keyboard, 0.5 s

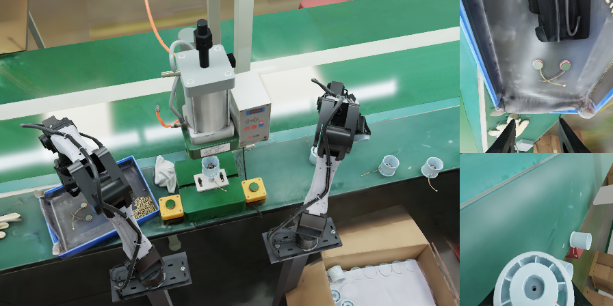R 444 1140 887, 75 66 5, 65 -71 -28, 51. L -470 1094 648, -21 97 -14, 53 -1 -85, 42. Camera 1215, 0 82 58, 100 0 0

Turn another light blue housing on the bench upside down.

R> d8 f1 s12 i14 e14 l5 x41
